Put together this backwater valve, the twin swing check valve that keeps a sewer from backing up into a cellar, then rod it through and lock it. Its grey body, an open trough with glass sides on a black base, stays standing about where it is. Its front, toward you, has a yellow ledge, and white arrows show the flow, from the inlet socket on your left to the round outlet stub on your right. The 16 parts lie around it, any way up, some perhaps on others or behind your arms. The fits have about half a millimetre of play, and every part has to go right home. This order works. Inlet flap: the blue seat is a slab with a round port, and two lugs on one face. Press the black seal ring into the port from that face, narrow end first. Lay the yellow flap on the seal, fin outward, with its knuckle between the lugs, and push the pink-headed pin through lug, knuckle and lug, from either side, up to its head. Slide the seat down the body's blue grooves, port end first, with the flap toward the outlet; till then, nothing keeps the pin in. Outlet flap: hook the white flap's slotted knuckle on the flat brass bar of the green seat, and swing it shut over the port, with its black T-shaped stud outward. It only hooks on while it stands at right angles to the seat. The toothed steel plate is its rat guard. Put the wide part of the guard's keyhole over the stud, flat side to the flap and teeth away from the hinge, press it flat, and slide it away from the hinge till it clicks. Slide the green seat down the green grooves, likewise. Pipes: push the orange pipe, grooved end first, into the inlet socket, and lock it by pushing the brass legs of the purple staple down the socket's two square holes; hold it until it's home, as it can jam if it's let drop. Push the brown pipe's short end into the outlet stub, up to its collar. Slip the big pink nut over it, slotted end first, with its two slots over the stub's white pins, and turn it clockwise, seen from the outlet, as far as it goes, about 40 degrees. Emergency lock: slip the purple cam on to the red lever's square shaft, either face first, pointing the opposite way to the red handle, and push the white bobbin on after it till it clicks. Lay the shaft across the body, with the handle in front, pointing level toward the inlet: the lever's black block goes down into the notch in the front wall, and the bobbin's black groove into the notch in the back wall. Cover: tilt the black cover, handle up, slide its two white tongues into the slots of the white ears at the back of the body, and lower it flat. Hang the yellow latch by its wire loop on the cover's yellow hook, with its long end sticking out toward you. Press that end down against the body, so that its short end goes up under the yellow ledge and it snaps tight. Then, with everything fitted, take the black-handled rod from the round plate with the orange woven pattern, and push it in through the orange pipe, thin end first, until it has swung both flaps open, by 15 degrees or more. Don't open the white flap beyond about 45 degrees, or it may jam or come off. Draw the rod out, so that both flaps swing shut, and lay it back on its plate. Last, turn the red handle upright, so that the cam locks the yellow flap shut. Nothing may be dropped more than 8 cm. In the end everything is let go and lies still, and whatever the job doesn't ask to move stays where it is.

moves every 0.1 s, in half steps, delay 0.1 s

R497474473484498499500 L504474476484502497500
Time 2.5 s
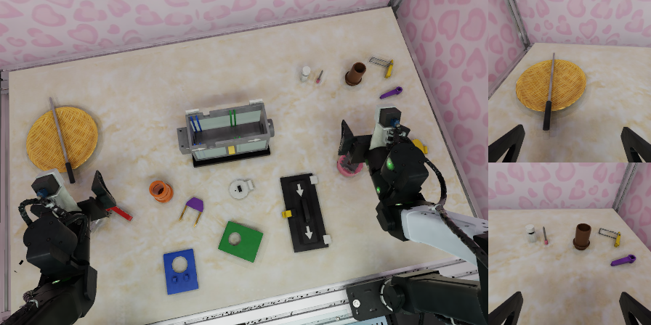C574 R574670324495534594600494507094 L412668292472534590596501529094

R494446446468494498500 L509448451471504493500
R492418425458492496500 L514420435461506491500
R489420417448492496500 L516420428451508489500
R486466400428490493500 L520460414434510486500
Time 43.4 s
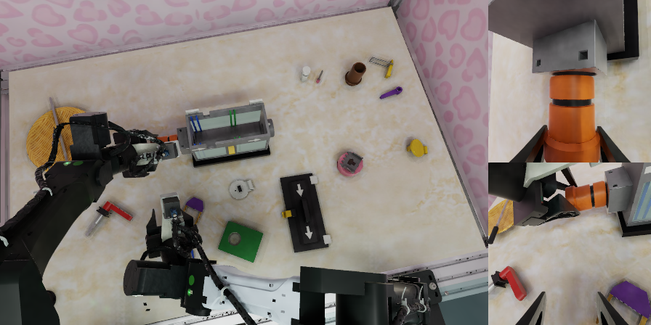C574 R459679275467551580594527522048 L453680314543575550513549414047

L511508496
L511508494500502500490
L511508496
L511506498
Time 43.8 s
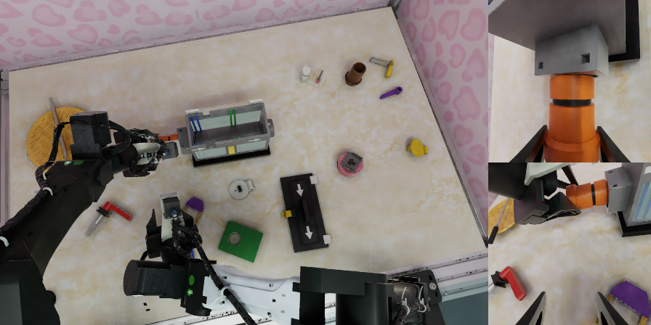C574 R459679275467551580594527522048 L453680314543575550513550414047

L510506500
L510506502
L510506500
L510508500
L510508500
L512508500
L510508500
L510508500
L510508500
L510508500
L510508500
L511508498
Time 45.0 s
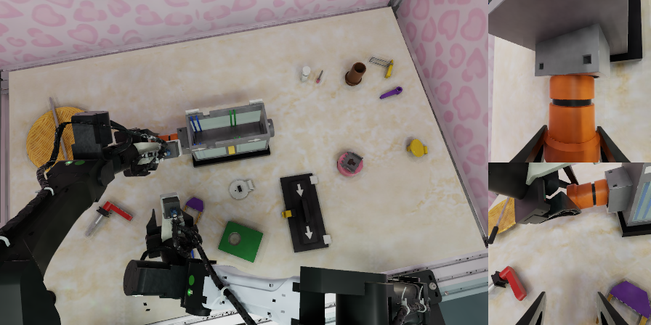C574 R459679275467551580594527522048 L453680314542576550513550414047

L509506498
L509506498
L509506498
L509506498
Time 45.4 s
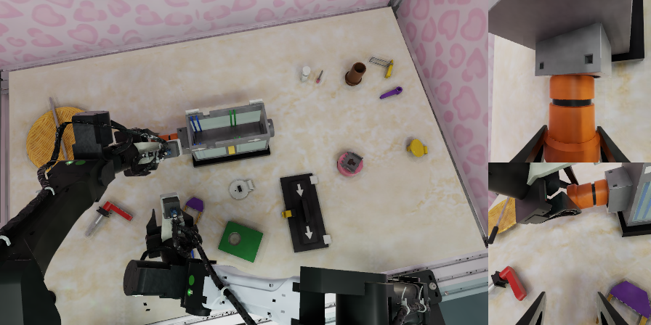C574 R459679275467551580594527522048 L453681314542576551513550414047

L509504496
L509504496
L509504496
L509504496
L509502496
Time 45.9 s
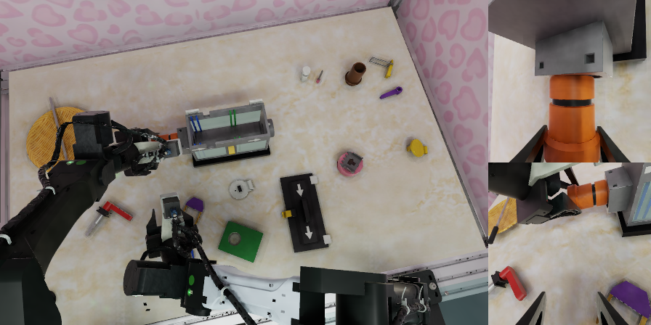C574 R459679275467551580594527522048 L453681315542576551513550414047

L509502494
L509502494
L501502492
L496502491496500497490
L498502491
L492504488
L486504485496498497490
L494504487496500497490
L500502488
L500502488
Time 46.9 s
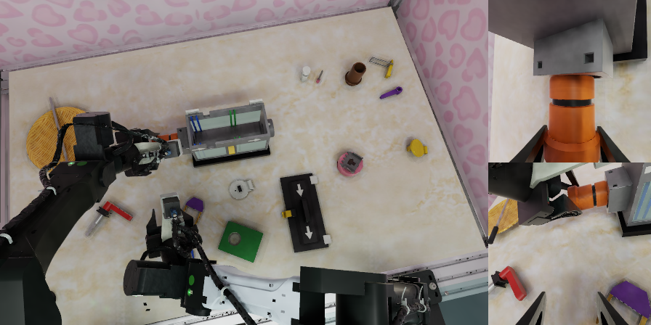C574 R459679275467551580594527522048 L453681315542575551514550415047

L500502488
L500502488
L500500490
L500500490
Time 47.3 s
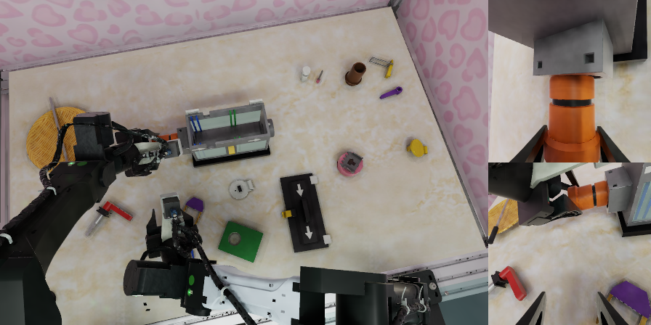C574 R459679275467551580594527522048 L453681315542575551514550415047

L500500490
L500502490
L500500490
L500500490
L499500492
L497498493
L497498495
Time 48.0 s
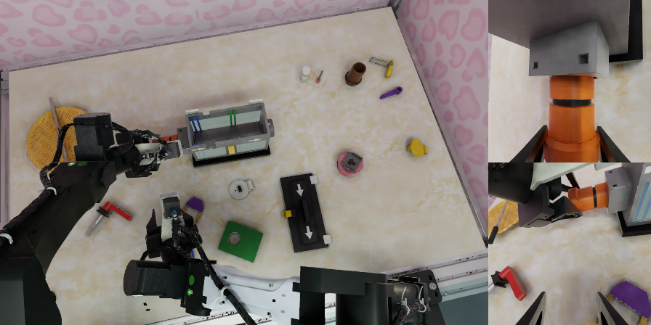C574 R459679275467551580594527522048 L454682314543575550514549414047

L492498499
L490498498
L490498498
L492498499500500502490
L492496499
L494496497
L496496497
L496496497
L497498495
L498496498
L498496500
L498494500500502502490
L500494502
L500494500
L500496500
L500496498
L503498496
L502496498
L502496500
L504494503
L503494505
L504496503
L506498503
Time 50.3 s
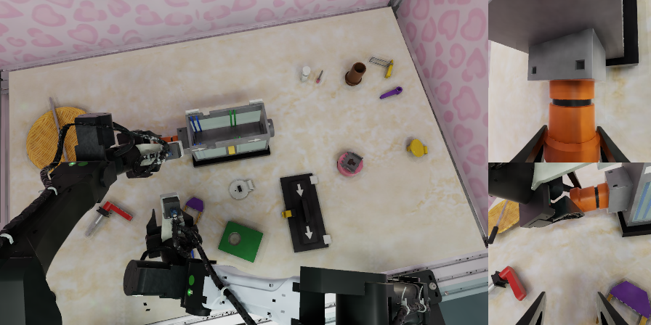C574 R459679275467551580594527522048 L454682314544575549514549414046

L506498503
L506498503
L506498503
L505498505
L505498505
L506498503
L506498503
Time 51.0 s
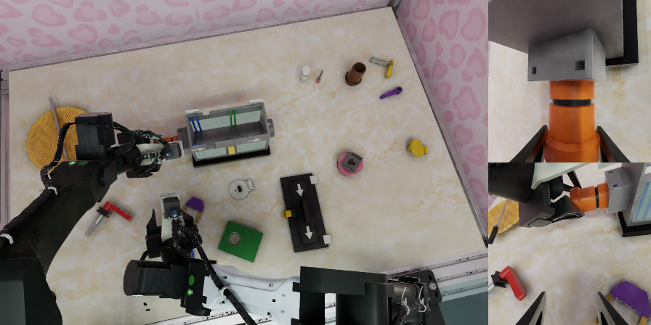C574 R459679275467551580594527522048 L454682313543576549513548413046

L504498503
L504500503
L504500503
L504500503
L502500502
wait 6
L508498501501502496490
L516498501501502494490
L520498504501504494490
L524498504501506496490
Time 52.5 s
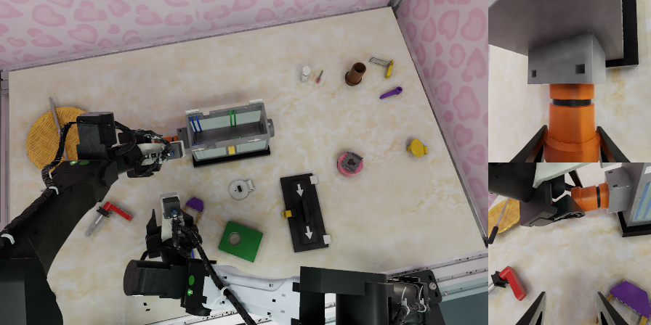C574 R459679275467551580594527522048 L455681314543576549513548413046

L523496506500506498490
L521494506500504502490
L517494505500500502490
L518496503500496502490
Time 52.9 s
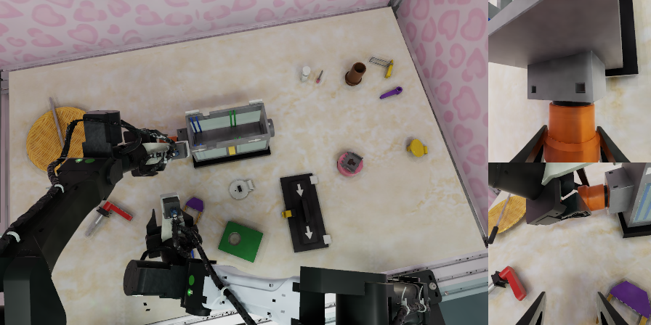C574 R459679275467551580594527522048 L458681314544576547510548413046

L522496504500496498490
L522498504501496496490
L513498505501496494490
L511498506
